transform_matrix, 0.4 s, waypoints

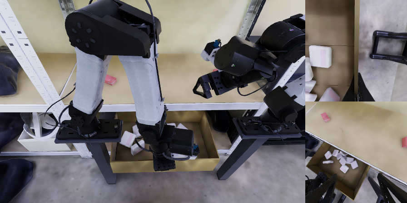R 82 -81 617, 54 34 -77, 48 -88 -5, 92. L -80 48 389, -1 -24 -97, -100 0 1, 5. Camera -319 124 961, 70 -5 -72, -4 -100 2
right matrix: 0.694 0.479 0.538 0.082 0.344 -0.876 0.337 -0.081 0.633 -0.049 -0.773 0.617; gripper: 0.092
left matrix: 0.001 -1.000 -0.010 -0.080 -0.972 0.002 -0.235 0.048 0.235 0.010 -0.972 0.389; gripper: 0.005

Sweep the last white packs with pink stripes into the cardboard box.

right matrix: 0.684 0.422 0.595 0.087 0.330 -0.907 0.263 -0.104 0.650 0.017 -0.759 0.630; gripper: 0.095
left matrix: 0.000 -1.000 -0.010 -0.080 -0.973 0.002 -0.233 0.048 0.233 0.010 -0.972 0.389; gripper: 0.000
